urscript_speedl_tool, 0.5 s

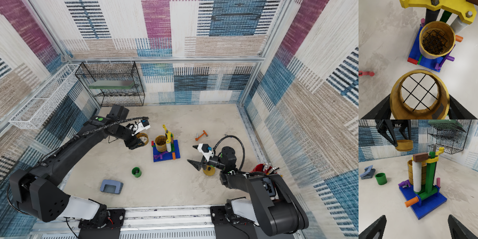R 61 666 303, -90 14 40, 41 2 91, 82. L -209 613 360, 40 88 24, 50 0 -86, 70. Camera 794, -1 78 62, 100 1 0

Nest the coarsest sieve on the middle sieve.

speedl(in_tool([0.000, 0.000, 0.000, 0.00, 0.00, 0.00]), a=5) # right
rq_move(25) # right
speedl(in_tool([0.087, 0.040, 0.041, -0.04, 0.03, 0.14]), a=5) # left
rq_move(174) # left
